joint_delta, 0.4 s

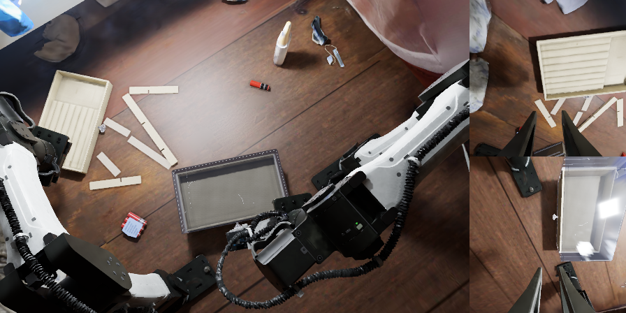R joints 96 75 75 -80 5 28, -8 -11 193, 7 18 -98, 92 -39 0, 24. L joints 4 104 83 -62 -3 -33, 365 288 105, 14 6 -99, 61 -79 3, 37. Camera 46 56 856, 15 -10 -98, -56 -83 0

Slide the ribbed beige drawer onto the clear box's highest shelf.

R500500500500500500501 L519540498562455483499
